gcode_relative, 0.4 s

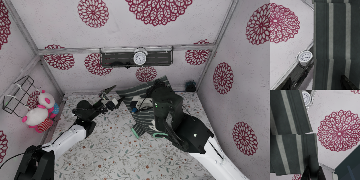R 319 -136 521, 99 -5 -10, 11 44 89, 11. L 432 39 357, 58 -78 24, -39 -53 -75, 75. Camera -61 -44 887, 69 -1 -72, -3 -100 -2

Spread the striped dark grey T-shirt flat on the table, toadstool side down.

T1 G91 G1 X0.0 Y0.0 Z0.0 A0.0 B0.0 C0.0 S0.0
T2 G91 G1 X-0.1 Y0.4 Z-0.1 A-0.2 B0.1 C0.0 S74.6
